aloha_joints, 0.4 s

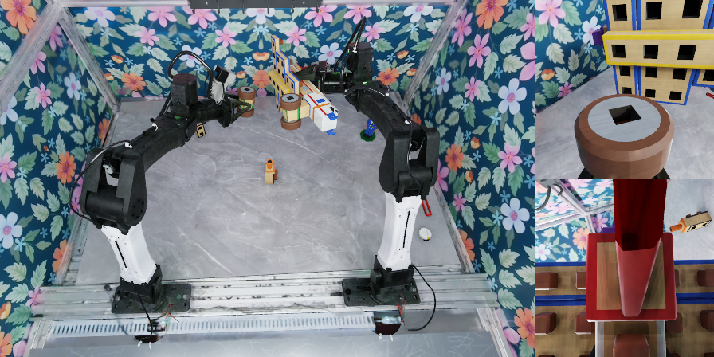R joints 6 122 107 -6 -70 83, 520 -88 291, 20 97 -14, -27 -8 -96, 32. L joints -15 108 79 10 44 3, 485 56 245, 47 -84 -26, -84 -52 18, 32. Camera -148 10 877, 51 -2 -86, -3 -100 1
[-0.262, 1.879, 1.385, 0.169, 0.765, 0.056, 0.33, 0.101, 2.129, 1.868, -0.098, -1.217, 1.455, 0.34]

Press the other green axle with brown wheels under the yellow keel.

[-0.293, 1.926, 1.373, 0.592, 0.938, -0.266, 0.00, 0.101, 2.129, 1.868, -0.098, -1.217, 1.455, 0.00]
